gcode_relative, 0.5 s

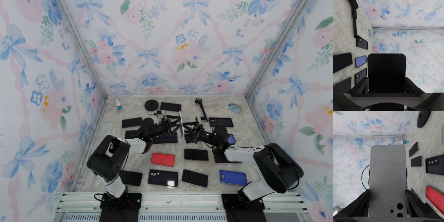R 307 -14 209, 41 91 0, -1 0 -100, 69. L 349 12 208, 42 -91 0, 0 0 100, 69. Camera -117 75 885, 63 0 -78, 0 -100 0

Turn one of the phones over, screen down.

T1 G91 G1 X0.5 Y-0.7 Z-0.1 A0.1 B-0.2 C-0.5 S28.6
T2 G91 G1 X0.0 Y0.2 Z-0.4 A0.1 B0.1 C0.1 S92.2
